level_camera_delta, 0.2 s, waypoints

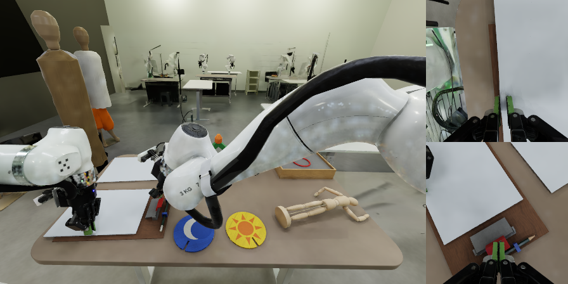R -194 472 477, -44 87 23, 45 -1 89, 0. L -402 529 369, 1 98 -21, -5 21 98, 9. Camera 555, 1 46 89, 100 -1 0

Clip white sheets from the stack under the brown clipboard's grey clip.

R500500500 L500500500500500500492
